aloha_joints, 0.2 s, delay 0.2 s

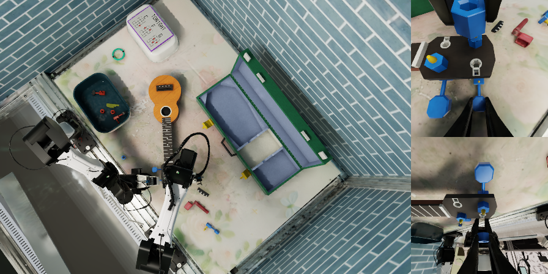R joints 35 96 71 -72 -22 68, 181 -100 107, -32 25 -91, -58 -81 -2, 16. L joints -84 104 42 9 -32 -35, 130 -66 20, 58 -45 -67, -61 -79 0, 21. Camera 307 -181 1269, 8 10 -99, 77 -64 0
[-1.459, 1.818, 0.740, 0.159, -0.556, -0.612, 0.23, 0.607, 1.682, 1.242, -1.259, -0.390, 1.192, 0.17]

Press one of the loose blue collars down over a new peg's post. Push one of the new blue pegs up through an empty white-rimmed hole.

[-1.456, 1.818, 0.758, 0.134, -0.563, -0.612, 0.00, 0.623, 1.680, 1.207, -1.219, -0.394, 1.213, 0.00]
